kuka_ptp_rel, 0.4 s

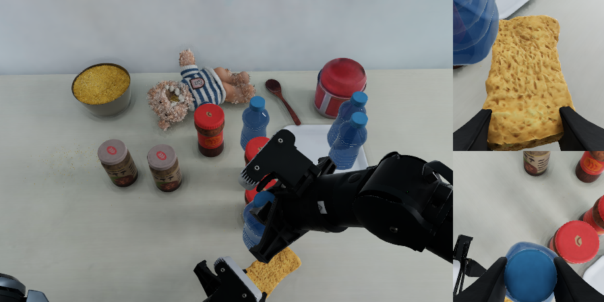R joints 52 72 -60 3 46 -2, 209 -34 256, 37 43 -82, 77 -64 1, 33. L joints -86 101 -24 -46 -41 17, 136 -26 76, 53 -62 -58, -76 -65 0, 44. Camera 12 24 702, 55 0 -84, -1 -100 0

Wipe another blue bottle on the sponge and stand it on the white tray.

R: PTP_REL {A1 -1.25, A2 -1.57, A3 1.89, A4 1.34, A5 -0.17, A6 -1.89}
R: GRIP(0.0)
L: GRIP(0.0)
